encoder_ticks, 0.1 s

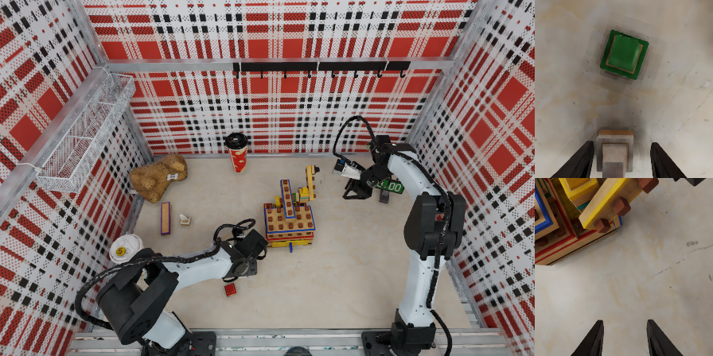R joints 0 123 109 -69 -28 -64, 445 -221 135, 12 47 -88, 92 -37 -8, 39. L joints -44 87 40 -27 -15 -47, 231 143 26, 36 1 -93, 9 -100 2, 49. Camera -122 57 899, 64 0 -77, -1 -100 -1
2052,3444,3291,1268,1735,1316,39,1551,3042,2499,1737,1873,1511,49

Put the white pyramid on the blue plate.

2032,3410,3278,1258,1684,1237,38,1553,3053,2488,1739,1877,1511,49
